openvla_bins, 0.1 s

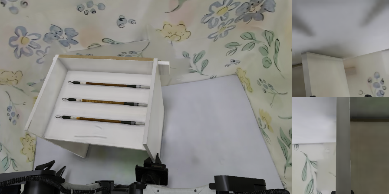R 33 209 719, 18 -47 86, -98 -6 17, 10. L -339 268 792, 29 -42 86, -91 -39 11, 46. Camera 853, -12 -45 -88

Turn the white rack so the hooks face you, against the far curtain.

128 128 128 128 128 128 1 134 128 125 127 128 119 124
